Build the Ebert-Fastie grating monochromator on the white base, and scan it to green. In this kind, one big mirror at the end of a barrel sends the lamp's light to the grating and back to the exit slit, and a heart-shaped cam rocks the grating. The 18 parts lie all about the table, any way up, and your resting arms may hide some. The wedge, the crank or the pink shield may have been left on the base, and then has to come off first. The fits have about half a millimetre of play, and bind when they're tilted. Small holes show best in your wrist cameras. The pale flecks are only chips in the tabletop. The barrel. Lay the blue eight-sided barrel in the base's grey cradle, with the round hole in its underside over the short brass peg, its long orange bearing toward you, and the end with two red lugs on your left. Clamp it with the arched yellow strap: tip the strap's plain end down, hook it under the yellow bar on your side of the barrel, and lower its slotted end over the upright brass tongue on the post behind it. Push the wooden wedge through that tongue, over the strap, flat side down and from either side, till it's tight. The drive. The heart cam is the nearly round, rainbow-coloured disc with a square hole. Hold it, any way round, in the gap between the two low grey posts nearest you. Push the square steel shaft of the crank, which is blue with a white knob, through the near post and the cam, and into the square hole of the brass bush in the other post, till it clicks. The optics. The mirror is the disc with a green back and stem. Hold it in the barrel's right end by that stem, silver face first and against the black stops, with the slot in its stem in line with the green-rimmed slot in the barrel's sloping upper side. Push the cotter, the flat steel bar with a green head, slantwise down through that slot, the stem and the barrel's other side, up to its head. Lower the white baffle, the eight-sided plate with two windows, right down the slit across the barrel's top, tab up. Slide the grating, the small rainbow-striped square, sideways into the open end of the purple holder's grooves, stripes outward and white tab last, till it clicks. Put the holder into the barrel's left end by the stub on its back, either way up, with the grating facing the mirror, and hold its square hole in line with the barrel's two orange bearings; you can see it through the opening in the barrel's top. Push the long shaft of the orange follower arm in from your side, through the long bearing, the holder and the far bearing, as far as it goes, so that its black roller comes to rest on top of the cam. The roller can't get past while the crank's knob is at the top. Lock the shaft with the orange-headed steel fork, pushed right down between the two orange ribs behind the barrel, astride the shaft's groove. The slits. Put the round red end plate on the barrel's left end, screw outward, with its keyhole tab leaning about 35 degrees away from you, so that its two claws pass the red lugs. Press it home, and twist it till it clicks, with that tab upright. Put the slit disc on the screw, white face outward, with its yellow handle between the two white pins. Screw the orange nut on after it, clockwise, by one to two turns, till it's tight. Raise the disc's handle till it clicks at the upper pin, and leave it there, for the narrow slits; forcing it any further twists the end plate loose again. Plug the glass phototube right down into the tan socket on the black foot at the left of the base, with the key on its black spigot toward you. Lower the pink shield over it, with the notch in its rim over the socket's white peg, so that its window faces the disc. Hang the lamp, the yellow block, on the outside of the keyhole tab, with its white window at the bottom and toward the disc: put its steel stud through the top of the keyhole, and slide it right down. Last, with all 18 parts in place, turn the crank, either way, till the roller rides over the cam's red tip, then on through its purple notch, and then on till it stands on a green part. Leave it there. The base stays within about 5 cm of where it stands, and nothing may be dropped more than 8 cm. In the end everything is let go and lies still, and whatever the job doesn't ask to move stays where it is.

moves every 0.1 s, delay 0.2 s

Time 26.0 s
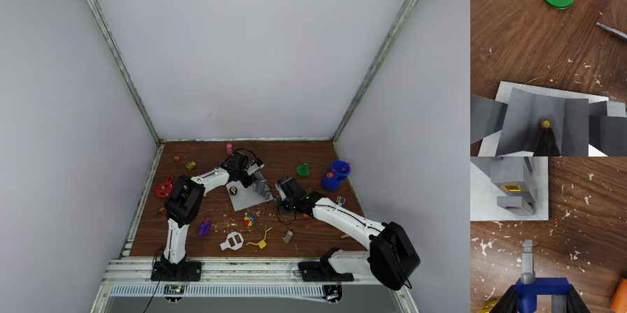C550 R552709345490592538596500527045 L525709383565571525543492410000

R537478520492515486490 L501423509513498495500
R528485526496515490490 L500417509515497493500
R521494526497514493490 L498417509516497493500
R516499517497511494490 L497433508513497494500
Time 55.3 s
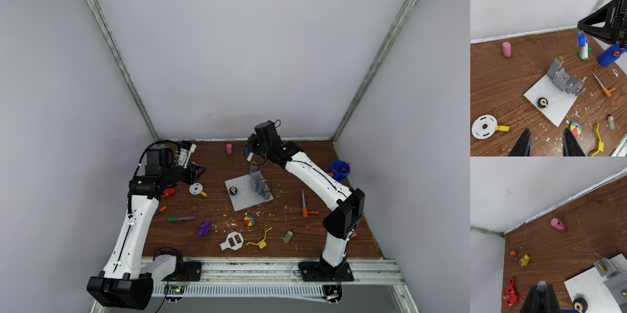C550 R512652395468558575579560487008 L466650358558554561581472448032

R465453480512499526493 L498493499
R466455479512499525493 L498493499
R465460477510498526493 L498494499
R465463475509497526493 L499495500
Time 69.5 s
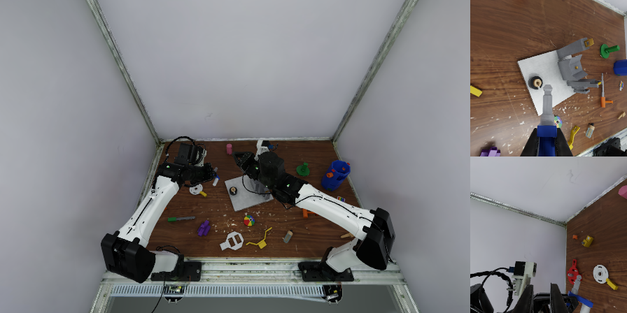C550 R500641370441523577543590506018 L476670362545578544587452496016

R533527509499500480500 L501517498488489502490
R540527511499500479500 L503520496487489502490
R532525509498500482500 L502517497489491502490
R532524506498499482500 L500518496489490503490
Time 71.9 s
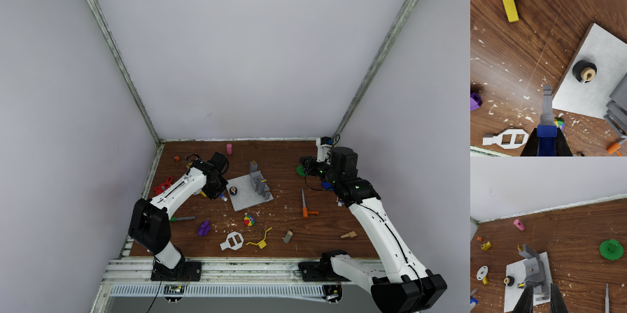C550 R568650368475550583594534508018 L482696354513598513572482567016

R524531476490494488500 L488532484492488513490
R529533472489494487500 L487540481491487514490
R522528478490495489500 L488534483492490512490
R517529475490494490500 L490531489494493509490
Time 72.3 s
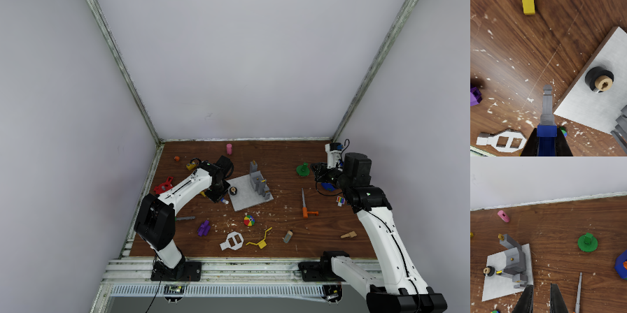C550 R578653362481554582597523508018 L482702352505600508566491575016

R517532471489493489500 L491528493497496507490
R520534467488494489500 L492531493497498506490
R516529472489495491500 L492528493497499506490
R508531477489493494500 L493520494497499505490
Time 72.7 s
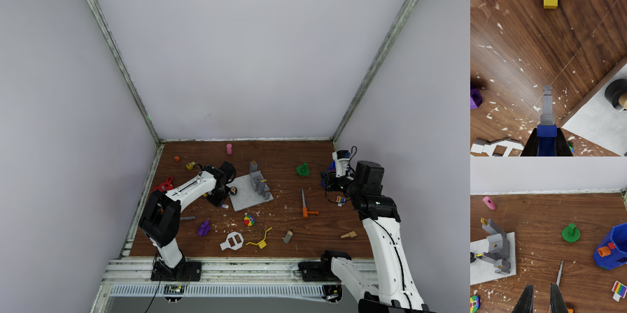C550 R587657354486557581599512508018 L481710350500600505561496579016

R504533481490493495500 L493513494498500505490
R503532482490494497500 L493511493498500505490
R503529485491495497500 L492511491497500505490
R502524488492496498500 L491511490496500506490
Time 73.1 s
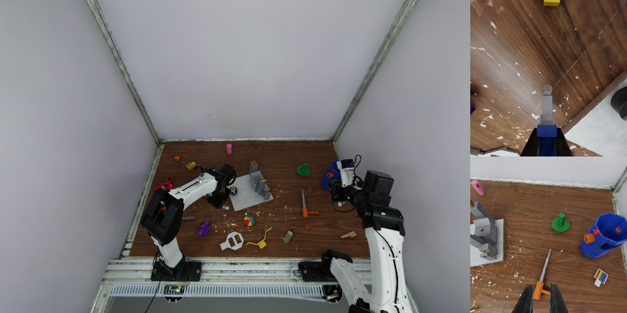C550 R591661347490560579599503511018 L481713351500600505560496580016

R501522489492496499500 L491510490496500506490
R500521490492497500500 L491510490496500506490
R500521491492497501500 L491510490496500506490
R500521491492497501500 L491510490496500506490
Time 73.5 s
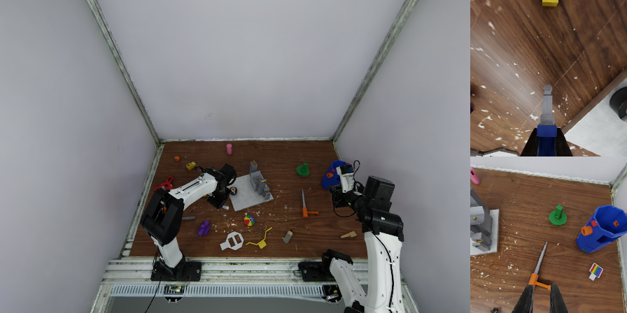C550 R593664344491562578599498513018 L482713351500600506560495580016

R501521491492497501500 L491509490496500505490
R499518493493498502500 L493507492497500504490
R497516494493498503500 L495503494498500502490
R496514496493498503500 L497501496
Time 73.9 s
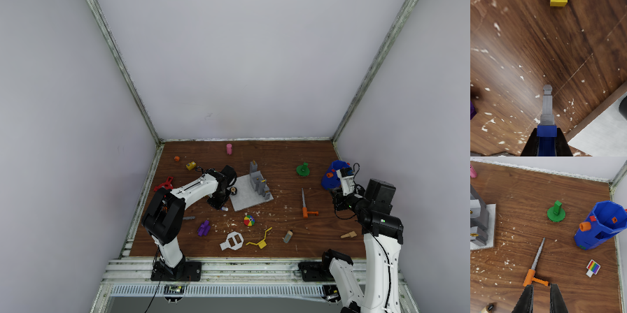C550 R594666342492563578599495513018 L480715350497600504560499580016

R497514497493498503500 L497501496
R497514497493498504500 L497500497
R498514497493499504500 L497500497
R497514497493499504500 L497500497
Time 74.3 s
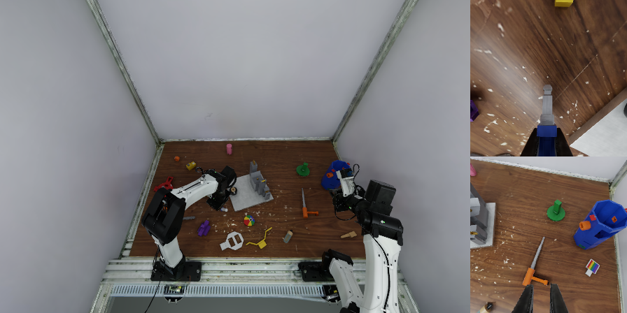C550 R594667341492562578599495514018 L480716349496600504560499580016

R498514497493499504500 L497500497
R498514497493499504500 L497500497
R498514497493499504500 L498500497
R497514497493499504500 L498500498
R497514497493499504500 L499500498
R498513498493499503500
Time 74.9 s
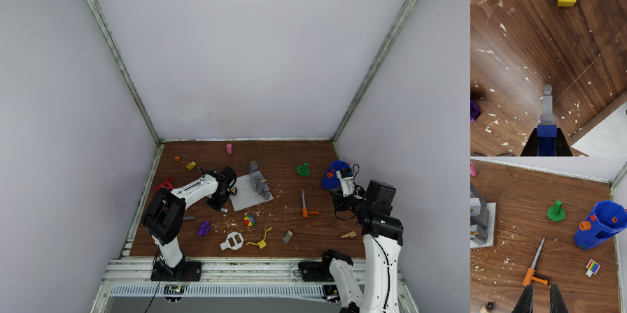C550 R594667341492562578599495514018 L480716349496600503560500580016

R498512498494499503500
R498511499494499503500
R498511499495499503500
R498511499495499503500
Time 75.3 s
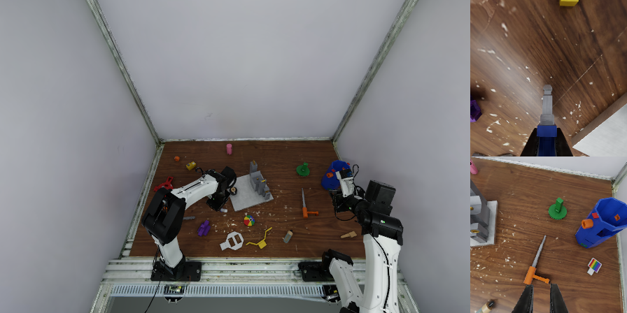C550 R593667341491563577599496514018 L480716349495600503560501580016

R499511499495499503500
R499510499495499502500
R499509499495499502500
R499509499495499502500
R499509499495500503500
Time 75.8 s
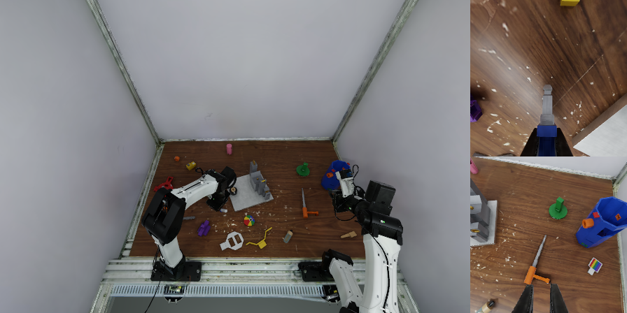C550 R593668341491564577599496515018 L479716349495600502560501580016

R499509499495500503500
R499509499495500503500
R499509499495499503500
R499509499495499503500
R499508499496500502500
R498506499496499502500
R498506499497500501500
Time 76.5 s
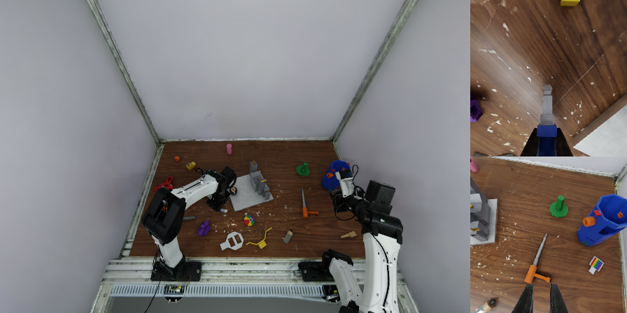C550 R594669341491565576599497515018 L479716349495600502560501580016

R499506499497500501500
R500505499497500501500
R500505499497500501500
R500505499497500501500
R500505499497500501500
R500505499497500501500
R500505500
R499504500
R500504500
R500504500
R500504500
R500504500
R500504500
R500504500
R500504500
R500503500
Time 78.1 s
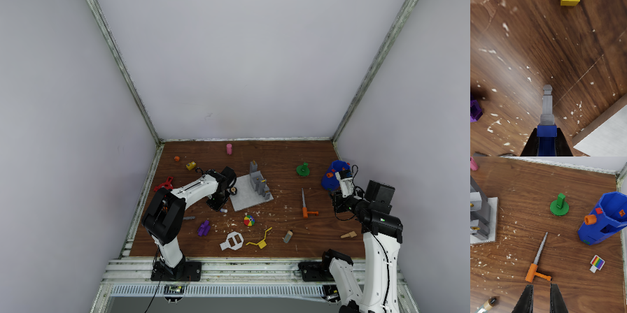C550 R593669341490566575599498515018 L479716348495600502560501580016

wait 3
L500503501
L499507501500500501490
L500509501
L501511502501499502490
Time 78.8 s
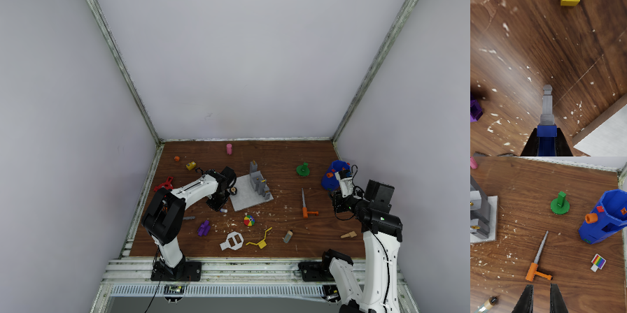C550 R593670341490567574599498515018 L479716348495600502560501580016

L502510503
L502512504
L501514504
L501514504
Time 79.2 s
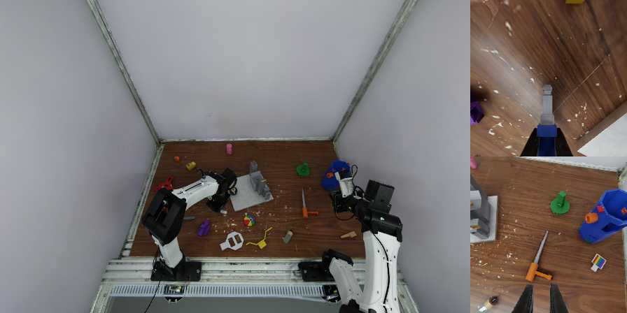C550 R593670341490567574599499515018 L479717347494600503560502580016

L501512504
L501510505
L501509504
L501509504
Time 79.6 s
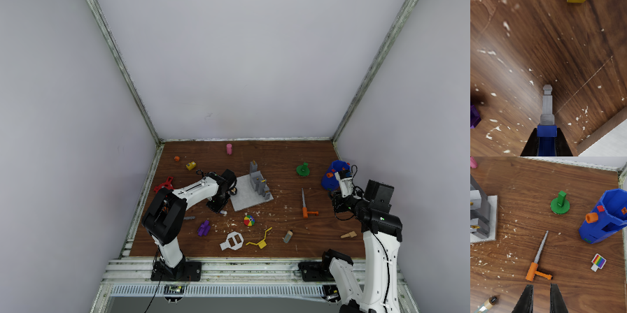C550 R593670341490567574599498515018 L479719348494600503560501580016

L501509504
L501509503
L501509503
L501508503
L501508503
L501508503
L501508503
L501508503
L501507503
L501504503
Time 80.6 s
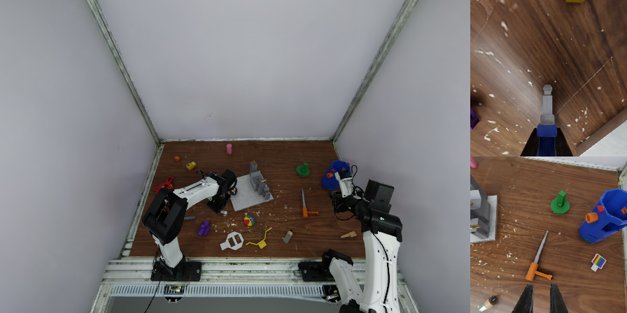C550 R593670341490567574599498515018 L479720348493600503560501580016

L501503503
L501503503
L501503503
L501503503
L501503503
L501503503
L501503503
L500503502
L500503501
L500503501
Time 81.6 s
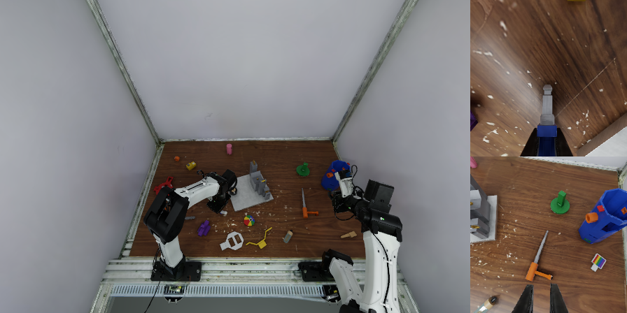C550 R593670341490567574599498515018 L479720348493600502559502580016

L500502501500500500514
L500501500500500500514
L500499499500500499511
L499494497
L499493497
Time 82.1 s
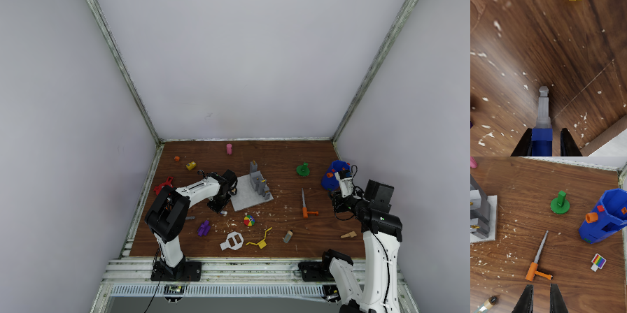C550 R593670341490567574599498515018 L480721349493600503559502580028

L499494497
L499495497
L499495498
L499496498
L499496498
L499496498
L498496498
L498496497
L499496497
L499496497
L499496497
L499496497
L499496497
L499496497
L499496497
L499496498
L499497498
L500499498
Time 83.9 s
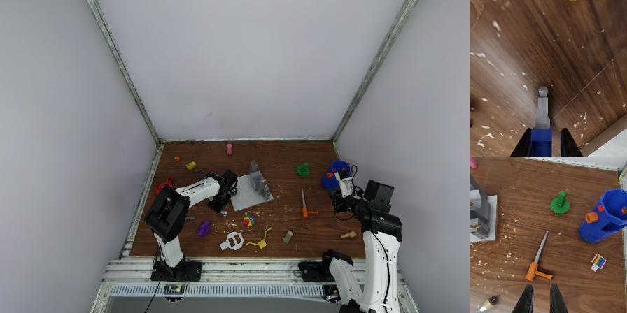C550 R593670341490567574599498515018 L480721349494600504559501580028

L500500498
L500500498
hold
hold
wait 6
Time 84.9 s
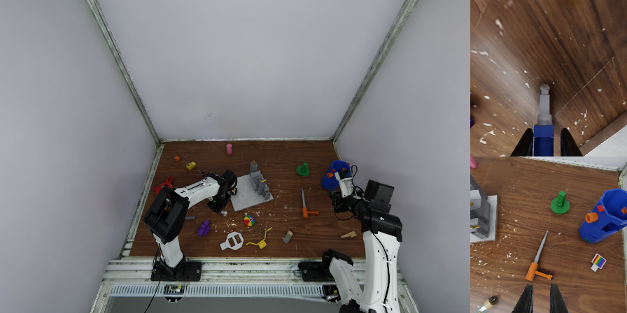C550 R593670341490567574599498515018 L480721348494600503559501580028

R494490502498503507540 L501490500
R488480505496506513540 L501480499
R482477510494509519540 L502471500
R479477513493512521520 L504464503
R477485513492515522510 L501462504502502499500
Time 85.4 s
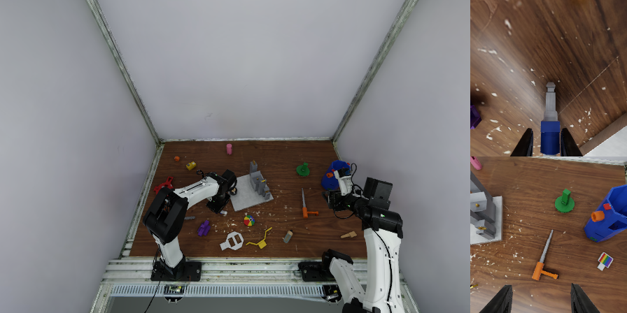C550 R591668342486569571599506514061 L479718347493600502559503580028

R476488513490516523500 L497462502501504498500
R474489514490518522500 L489463503502508496500
R473489515490518522500 L483462505503512493500
R470491514490518521500 L476462507506516492500
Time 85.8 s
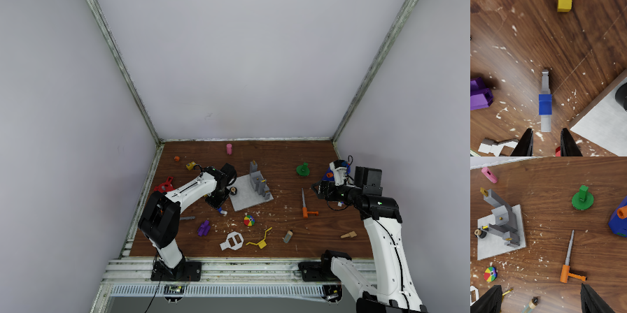C550 R582665346477572565596527504076 L479707348496600504561499579028

R470491515490519521500 L475461508509520491500
R480489513494516515500 L485472506508518493500
R478490514494516515500 L485475504509520494500
R472490513494517515500 L483477503510522494500
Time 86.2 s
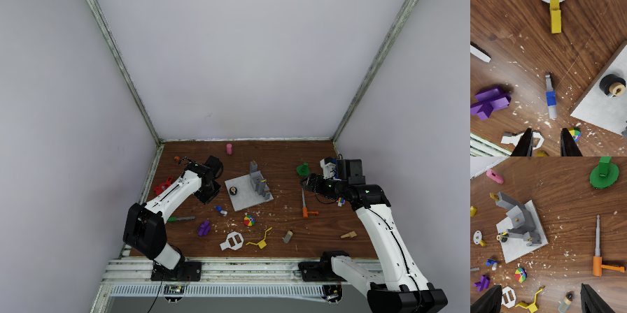C550 R570667349470577556589544487076 L471695349505599511569489572028

R476490512496513512500 L487483503508518495500
R474493511494514512500 L485482503511517496500
R472493511493515513500 L487483503512519497500
R473492510495513511500 L489486503511517498500
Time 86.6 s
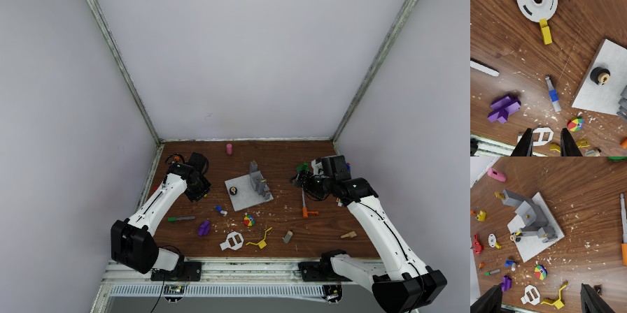C550 R561668351466579551581552473076 L464688349512598518578479559028

R469495508494513511500 L487482506514516499500
R468498507493515510500 L488483505515517499500
R468497507493514509500 L488485505514516499500
R467500506492514508500 L489484506515516500500
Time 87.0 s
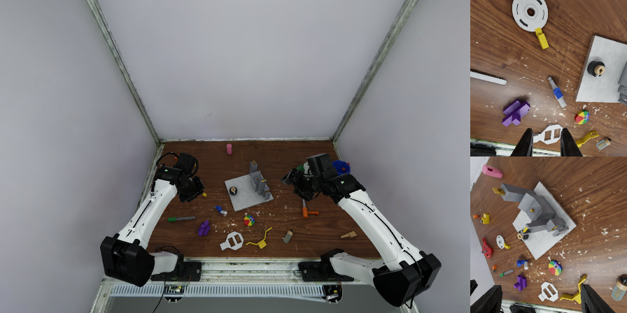C550 R551671351463582545574555460076 L459683347517595525585473545028

R467501504491515508500 L491484507516516501500
R466503502491515507500 L491485507517516502500
R466506500491515506500 L490484508518515503500
R467509499490515504500 L491483509518515504500
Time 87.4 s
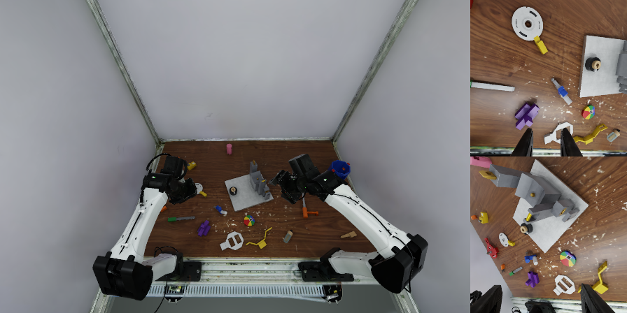C550 R539675350462585537567552447076 L453680345521592533590469531028

R466511497490515503500 L491483510519515504500
R478504501494513502500 L495486511515512503500
R480507499494513500500 L495487511515512504500
R480510497493513498500 L495486511516512505500
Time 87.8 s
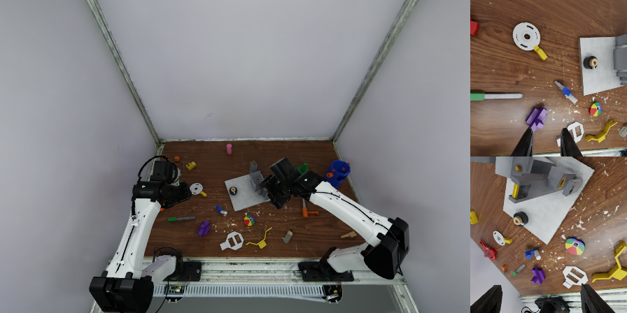C550 R527681346464589528560545434076 L449676343522588542594469516028

R474517493491512496500 L492485510518512505500
R477525490489511492500 L490483509520513507500
R482529489488512489500 L490482509522514509500
R489523492490511490500 L493484510519514508500
